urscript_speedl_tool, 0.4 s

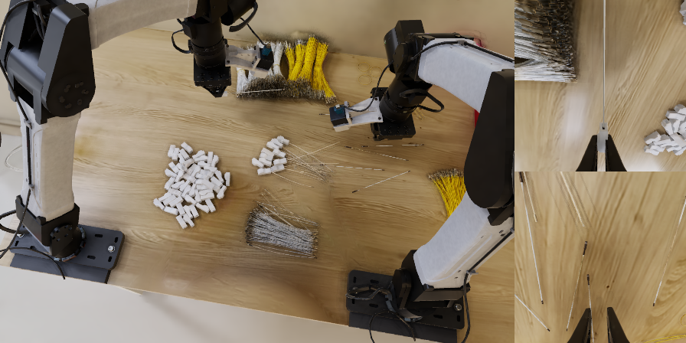R 249 665 382, -2 100 3, -4 -3 100, 17. L -81 633 463, 3 100 -6, 8 -6 -100, 9. Camera 704, 0 91 41, 100 0 0

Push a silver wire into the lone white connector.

speedl(in_tool([0.000, 0.000, 0.000, -0.01, 0.01, 0.00]), a=5) # right
rq_move(209) # right
speedl(in_tool([0.000, -0.003, 0.060, 0.01, 0.00, 0.03]), a=5) # left
rq_move(255) # left
